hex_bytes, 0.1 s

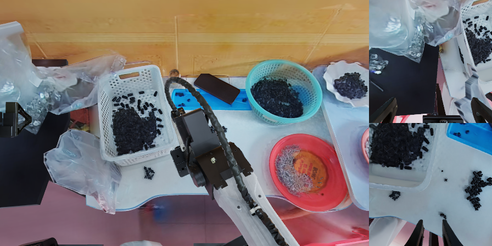R 7 587 214, -21 88 42, 91 2 42, 26. L -374 431 230, -1 89 45, 100 1 -1, 93. Camera 728, 0 89 46, 100 0 0

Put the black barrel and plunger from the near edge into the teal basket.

79A82A8268008227F5B66800800800800800800000
